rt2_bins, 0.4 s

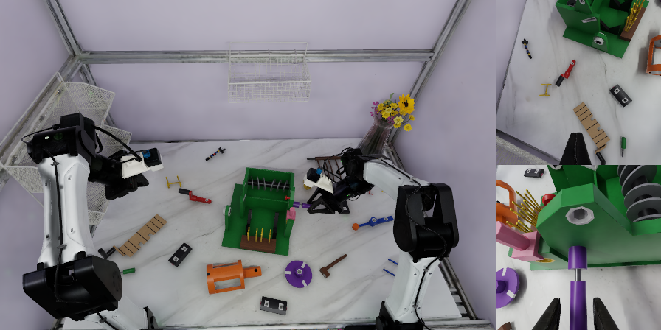R 358 -156 99, -6 74 -67, 95 -17 -26, 29. L 317 311 294, 33 -43 -84, -94 -27 -23, 0. Camera -116 60 878, 64 -2 -77, -2 -100 0

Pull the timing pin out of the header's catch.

0 128 128 128 128 127 128 255 128 128 128 128 128 128 255
